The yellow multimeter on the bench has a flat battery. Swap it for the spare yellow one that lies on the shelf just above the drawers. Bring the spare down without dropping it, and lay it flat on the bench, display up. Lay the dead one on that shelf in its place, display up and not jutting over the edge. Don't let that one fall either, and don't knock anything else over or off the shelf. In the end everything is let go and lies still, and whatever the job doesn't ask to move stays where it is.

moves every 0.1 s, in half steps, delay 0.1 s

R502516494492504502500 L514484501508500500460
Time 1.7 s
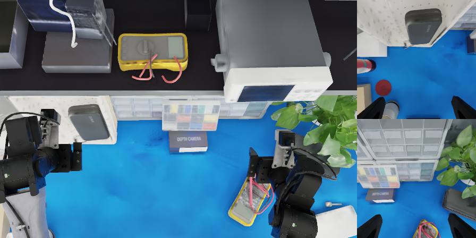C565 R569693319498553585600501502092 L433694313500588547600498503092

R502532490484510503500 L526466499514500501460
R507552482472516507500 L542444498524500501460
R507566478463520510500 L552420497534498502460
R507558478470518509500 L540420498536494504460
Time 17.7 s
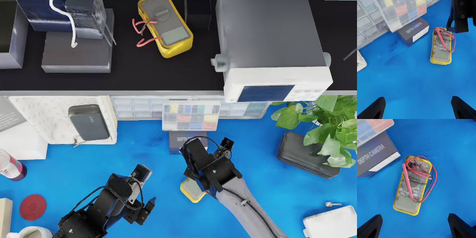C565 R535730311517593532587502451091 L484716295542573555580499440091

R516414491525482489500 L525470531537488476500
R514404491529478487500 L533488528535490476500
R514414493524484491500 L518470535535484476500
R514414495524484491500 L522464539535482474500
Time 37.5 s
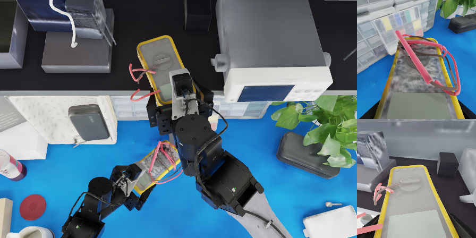C565 R504641333475516595597499525086 L485728308562545564572499431082

R544522414490506496490
R548532416486508493490 L490490498
R552536420486508493490 L478480495500498500490
R556542423484510491490 L472472491
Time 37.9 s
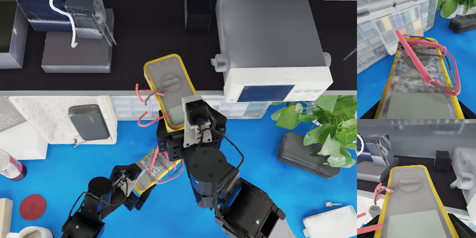C565 R509639318474516595597501526086 L485727308562545565573500431082

R562552427483514489490 L463458482498500500490
R567560431483518489490 L459448474496502498490
R561562447483518487490 L465454470494506498490
R564582465481526485490 L466456464492508498490
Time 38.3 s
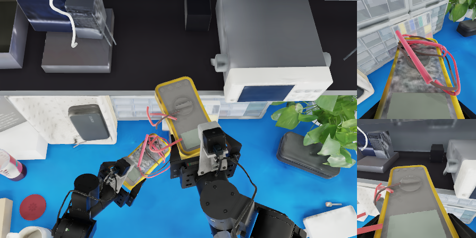C565 R515641306474520595597504525086 L476719310556544570577502437082

R565598481481532485490 L466460458490510500490
R559600489481532481490 L472468459488510497490
R556604497481534481490 L482466459488512495490
R558602505483536483490 L492468458488514493490
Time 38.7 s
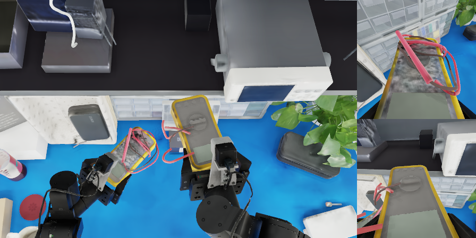C565 R521649302482526595598506517086 L468710309552544573580504441082

R564610509483538483490 L494466460486514493490
R556584507487532483490 L504484464486514491490
R562578507489534483490 L512480467486514489490
R564580507489534483490 L518476467487514487490
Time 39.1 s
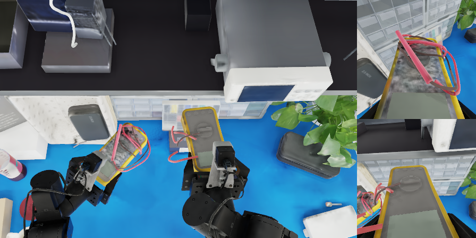C565 R525663304494535593600507504086 L462700307550543575581507442082

R570598509485540481490 L516458469487510485490
R560576505489532479490 L517468473491510488490
R558576505489530479490 L519470473491510486490
R562580507491530480490 L521472473487510483490
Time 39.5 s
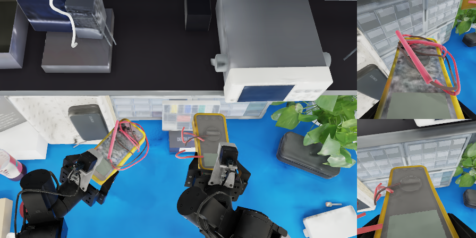C565 R529673306505540591599508491086 L462691306550542576581508442082

R567594513489534479490 L519456473487506483490
R556568507493526482490 L519470477489508483490
R548564510497524484490 L519470477489506483490
R547568514501526484490 L519474479485504481490
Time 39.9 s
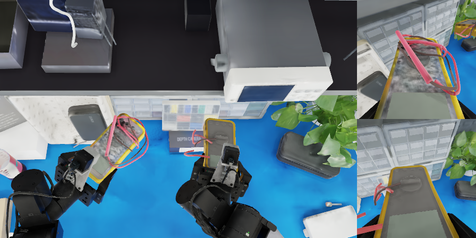C565 R535685309518544588597505478086 L462680304550538578581511443082

R555584519501530482490 L517456479485502479490
R547562512501524482490 L517472483487504481490
R545558514503524482490 L517474483487504481490
R547556516507526482490 L519476483485504481490
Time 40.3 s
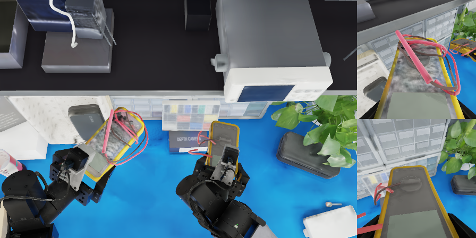C565 R539697312526545586595504469086 L463671303550535579582511444082

R555574521507528480490 L521460485485502479490
R551556513503524478490 L519472487487502481490
R551550515505524478490 L521474487489500483490
R551550516507526478490 L521476489487500483490
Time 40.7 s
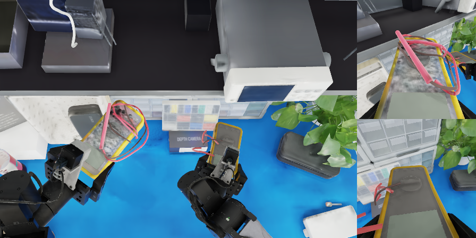C565 R542708316533544584592506461086 L464661302550531581583509445082

R557570521505530474490 L522462491491496484490
R552556511501526472490 L514476497491496486490
R547558514501526472490 L512478499491494486490
R547560516503528474490 L508474504491492486490
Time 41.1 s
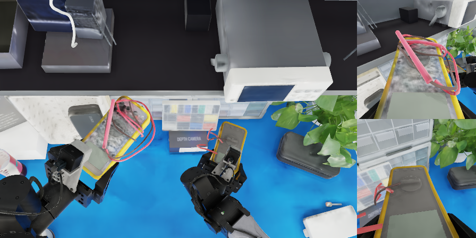C565 R546716320539541582589506454086 L467653300553527581582507444082

R557578519503532474490 L512462505493490486490
R552562509499528474490 L510476506493492488490
R548558506499526476490 L504484506493490488490
R548558510503526476490 L502488508491488488490
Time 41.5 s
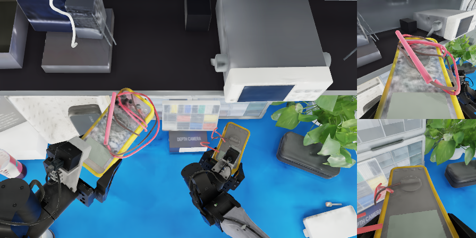C565 R549727325548538579584506446086 L470644299553521582583506444082

R552572511501528474490 L504482510492488490490
R554586505497526472490 L501492512492492492490
R550582502499522474490 L495506512490492494490
R544562500503520478490 L491518514488492495490
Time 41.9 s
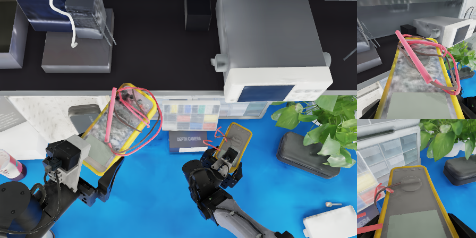C565 R552739329554535576580506440086 L472639298553519583584504445082

R542554496503516480490 L495520514488494495490
R538544494503514480490 L495518512490494496490
R537544490499514480490 L495518512492494496490
R535542486497514480490 L498516510492496496490
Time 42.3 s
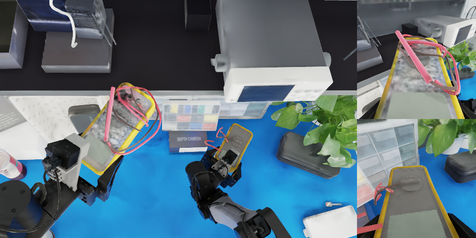C565 R555747332556531577579507439086 L471639299552520583585503447082

R533532482495514480490 L500516510492498498490
R533530478493514482490 L500514510
R535530476491514482490 L502510504
R535536476489512479490 L502508504
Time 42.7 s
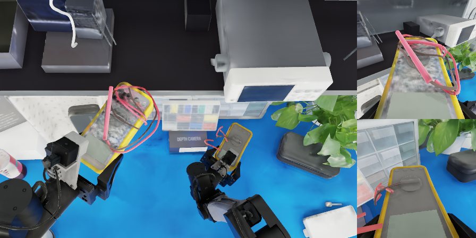C565 R555750334557527578579510439086 L471640299551521583585500448082

R537542472485512479490 L500506502
R535542472485512479490
R533540474485512481490
R531534473485512481490
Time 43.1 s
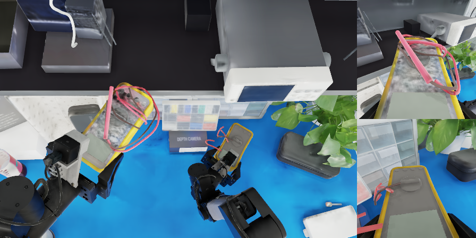C565 R556752335558526578578510439086 L471642300551522583586499448082

R531532471485512481490
R532528469483512481490
R532528467483512481490
R532530467481512481490
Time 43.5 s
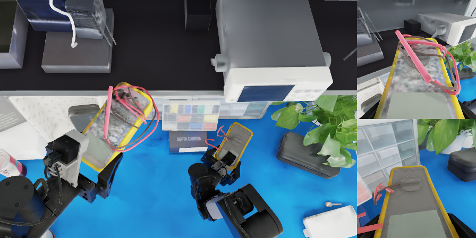C565 R556753335558525578578511439086 L470642300550522584586499449082

R532530467481512481490
R528528469483510481490
R521522475485508485490
R513514485488504489490
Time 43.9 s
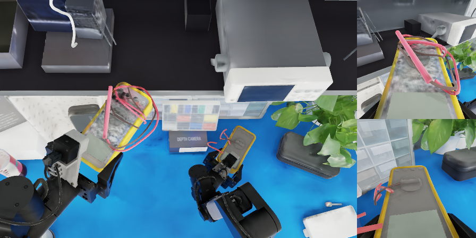C565 R558755333562525575576505436086 L470642300550522584586499449082

R506506492492502494490
R502504496
hold
hold
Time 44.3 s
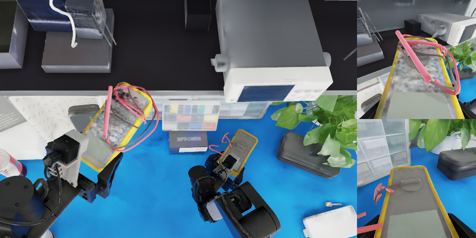C565 R560756331564525573575499434086 L470642300550522584586499449082

hold
hold
hold
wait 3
L509500518502494500490
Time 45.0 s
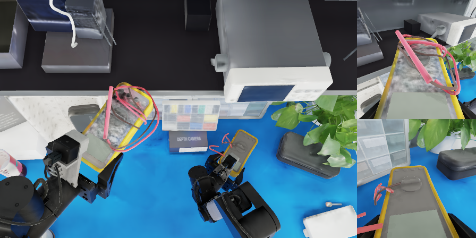C565 R560756331564526573575498434086 L470642300551522583586499448082

L518498539504488500490
L525496565506478498490
L522486589508466494490
L502478582510462492490
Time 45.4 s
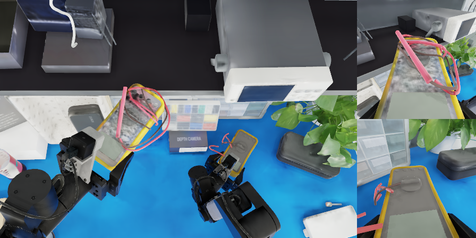C565 R560756331564526573575498434086 L476645303552526581584501446082

L496470586514458491490
L496466586517458489490
L499454568519464487490
L504454574519468487490
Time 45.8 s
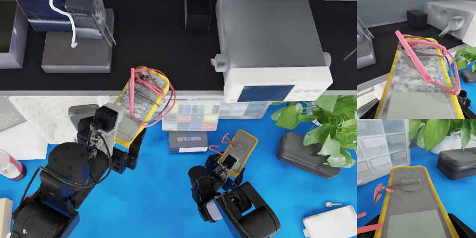C565 R560756331564526573575498434086 L481648317541528587590503457082

L504456580517468487490
L501452568517472487490
L503444570519476487490
L501434568521478485490
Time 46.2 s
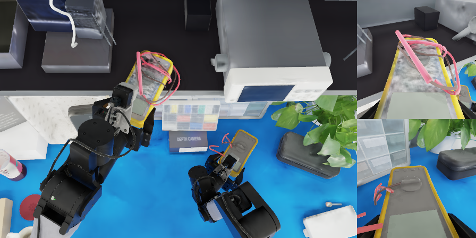C565 R560756331564526573575498434086 L484652330532531589594504465082

L497426556523480485490
R500504502 L497432564521480485490
R500508502 L497440572517480487490
R500510502 L491440562517480487490
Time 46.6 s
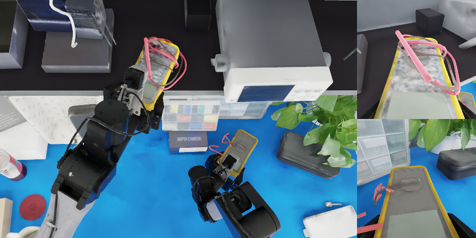C565 R560756331564526573575498434086 L488651338531530590594504467082

R500514502 L491446564517480487490
R500516502 L489450554515482489490
R500514502 L490446550515484489490
R500514502 L488452545512484491490
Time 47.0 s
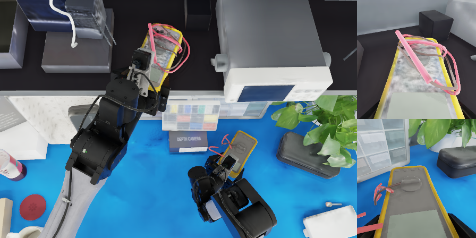C565 R560759331564526572575497434086 L491651351528530591595504470082

R500510502 L486460535510486492490
R500510502 L487462525508486492490
R500508502 L485464519508486492490
R500506500 L483464511508488494490
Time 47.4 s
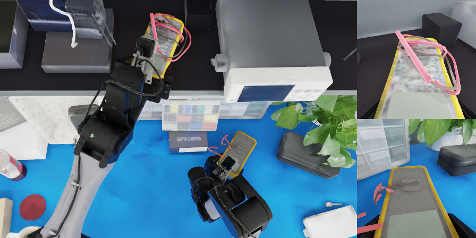C565 R560761331564526572575498434086 L492651357526529592596504471082

R500506500 L482468509506488494490
R500506500 L482470509506488494490
R500508500 L483472511504488494490
R500508500 L485476513504488496490
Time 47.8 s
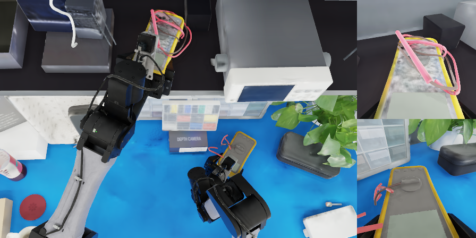C565 R560761331564526573575498434086 L492651360526530592596504472082

R500506500 L486476509504490496490
R500506500 L484476503504490496490
R500504500 L482476497504490496490
R500504500 L482476497504490496490
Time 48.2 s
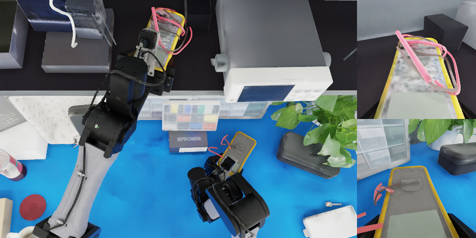C565 R560762331564525573575499434086 L493651362525530592596504472082

R500504498 L482476497504490496490
L482476497504490496490
L484478497506490496490
L486482499506490496490
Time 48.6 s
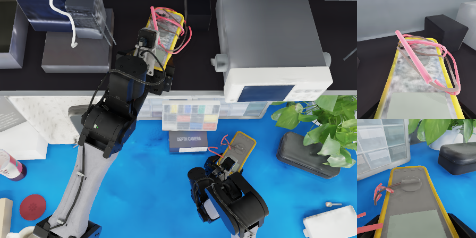C565 R560762331564525573575499434086 L492650361525530592596504473082

L490486500504492496490
L494486498504496496490
L498488498
L500488496
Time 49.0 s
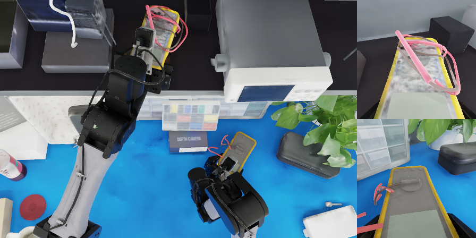C565 R560762331564525573575500434086 L490650362521529593597503477082

L500488496
L500488496
L500488498
L500490496
L500490496
L500492496
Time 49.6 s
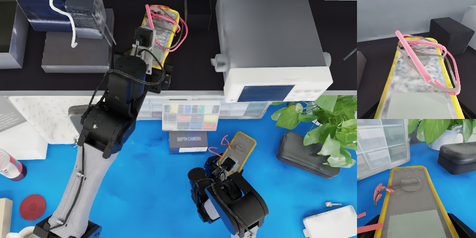C565 R560762331564525573575500434086 L490649362521529593597503477082

L500494496
L500496496
L500498496
L500498496
L500498496
L500498496
hold
L500498496
R500504500 L500504496
R500506500 L500508496
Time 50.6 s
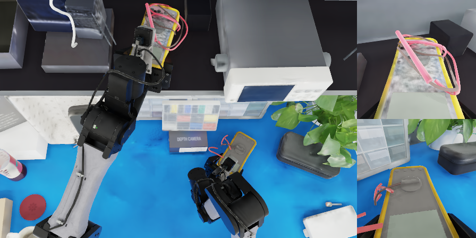C565 R560762331564525573575500434086 L490649362521528594597503477082

R500508500 L500516498
R500512500 L504522504
R500512500 L506526506
R500514500 L506526508
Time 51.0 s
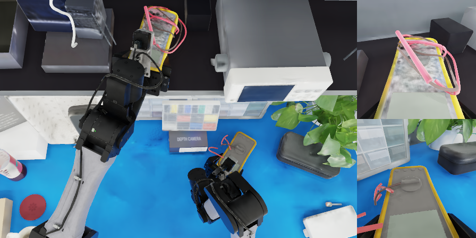C565 R560762331564524573575500434086 L490650361521528594597503477082

R500514500498498500514 L506522506
R500512500496498502507 L506518506
R500510500496498502507 L506516506
R500510500 L506516506
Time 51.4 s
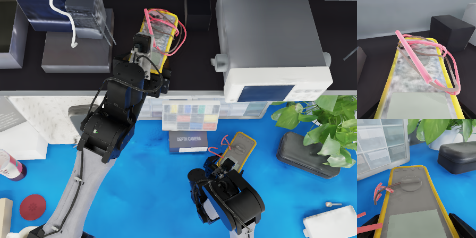C565 R560762331564524573575500434091 L490652361521527594597503477082

R494500494494498502500 L506516506498500502514
R491490488492498504500 L506516506496500502511
R481476481490498506500 L506516506496500502510
R475462475488498509500 L504548506486500507500
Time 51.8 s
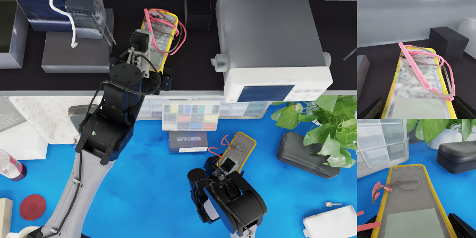C565 R560762330564525572575500434091 L490646360522518596597501477091

R470456466484498509500 L504576502475500511500
R472454465478498509500 L502582490473500513500
R474448459469498511500 L495574472473500511500
R478444451463496510500 L488556451478500509500
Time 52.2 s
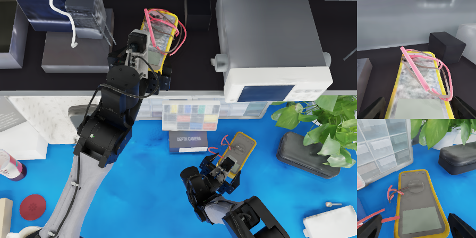C565 R554752328561531573576505435091 L489646360522517596597501477091

R484462455466494508500 L488544453480500507500
R486462451462492508500 L489548445478500507500
R484460449459490510500 L489560445476500509500
R482454457465490512500 L494574456471500513500
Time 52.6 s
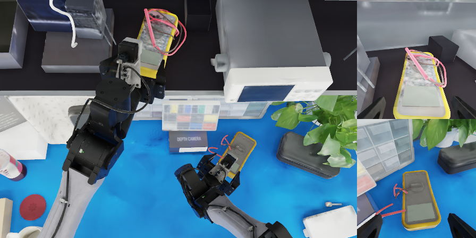C565 R551743324557542570577503436091 L486642351523514596597499477091

R484452459469490515500 L487572445469502513500
R488460457469492513500 L481568435469504513500
R488468461471492511500 L479574433467504514500
R489476469478494507500 L480570427469506515500
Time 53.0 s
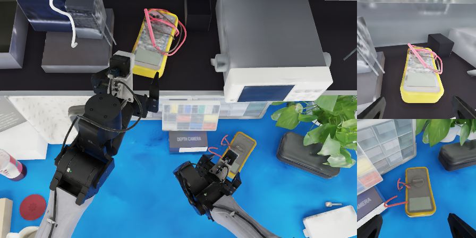C565 R548735321551553568579502439091 L483640342523515596597499477091

R495488476484496505500 L483572433467508514500
R497494480488496503500 L489582443465508514500
R497492486492498504500 L494584454465508516500
R495488488496498506500 L501588470465508516500
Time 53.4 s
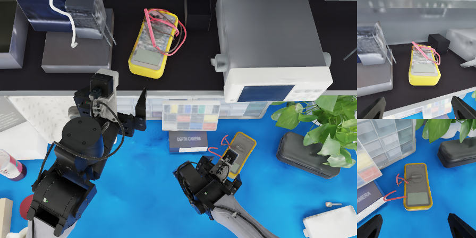C565 R548734319550557565580498440091 L477638330524514596597499476091

R494486490496498506500 L505586476465508516500
R496488492 L507586478467510514500
R498492494 L509582478467510514500
R500498496 L509578478469510513500
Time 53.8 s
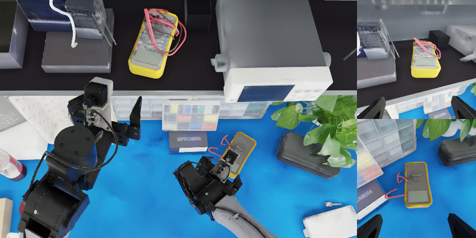C565 R547733318549559564580500440091 L475639326524517596597499476091

L509574480469510513500
L511574481469510513500
L511574481469510513500
L511570483471510513500
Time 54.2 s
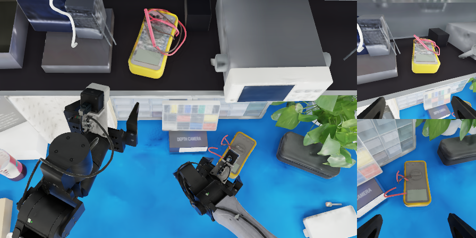C565 R547733317548560564580499440091 L474639323524519595597499476091

L513568487473510513500
L514568491473510513500
L516568495473510513500
L516570497471510513500
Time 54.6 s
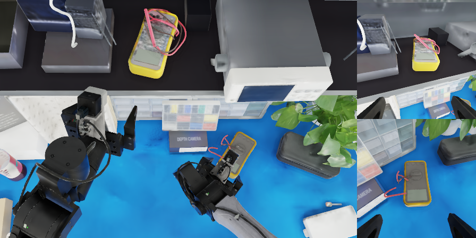C565 R547733317548560564580499440091 L473639322524519595597499475091

L516570499471510513500
L516570499473508513500
L514562499475506511500
L510554502479504511500
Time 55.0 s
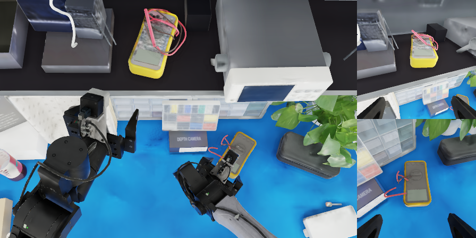C565 R547733317548560564580499440091 L474641321526522594596499473091

L508546504482504509500
L506536504488502507500
L502522502492500504500
L498508500
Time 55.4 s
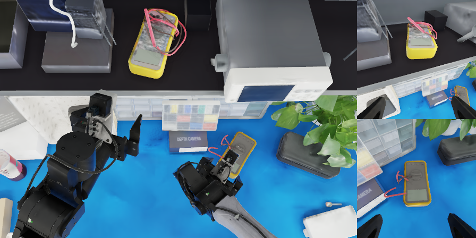C565 R547733317548560564580499440091 L476647321527531591596501471091

L498496498
L498494500
L498492500
L498492500
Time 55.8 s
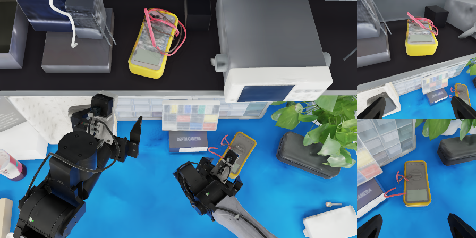C565 R547733317548560564580499440091 L476649321527533591596501471091

L498492500
L498492500
L500492500
L500492500
L500494500
L498494500
L500494500
L498494500
L498494500
L498494500
L500494500
L500494500
L498494500
L500496502
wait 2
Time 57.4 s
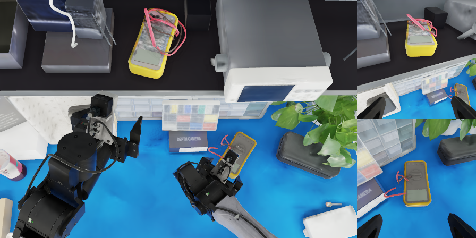C565 R547733317548560564580499440091 L476648321527532591596501471091

hold
hold
hold
hold
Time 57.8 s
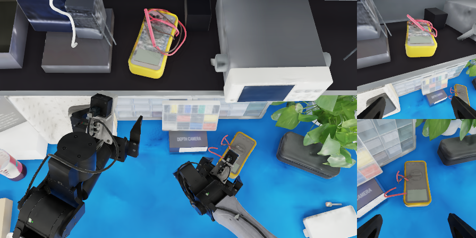C565 R547733317548560564580499440091 L476648321528532591596501471091

done
